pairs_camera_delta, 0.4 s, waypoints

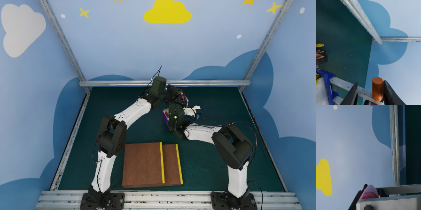R 137 -42 892, 34 -72 61, -6 63 77, 29. L 118 -66 921, 75 -14 65, 38 -71 -59, 35. Camera 892, -1 -63 -78

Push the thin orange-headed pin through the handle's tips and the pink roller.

R: position x=+2 y=-1 z=+1 rotation rx=+0.0 ry=+0.2 rz=+0.1 grip=+1 | L: position x=-14 y=-4 z=-18 rotation rx=+1.2 ry=+0.7 rz=-0.3 grip=-1
